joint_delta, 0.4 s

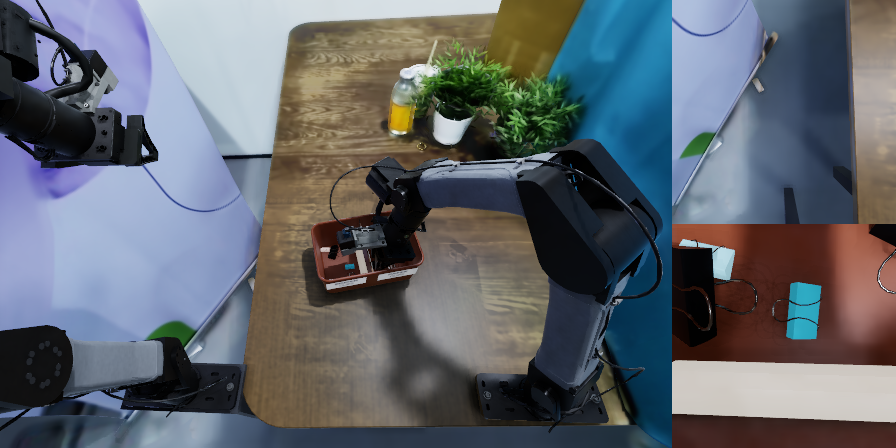R joints 37 113 71 -43 -18 -64, 258 -48 17, -13 30 -95, 97 22 -6, 29. L joints 12 77 99 -85 6 10, 274 350 322, 47 0 -88, 1 -100 1, 89. Camera -73 4 667, 55 5 -84, 3 -100 -4

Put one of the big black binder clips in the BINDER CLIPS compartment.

R501502500498502498490 L500500500500500500501
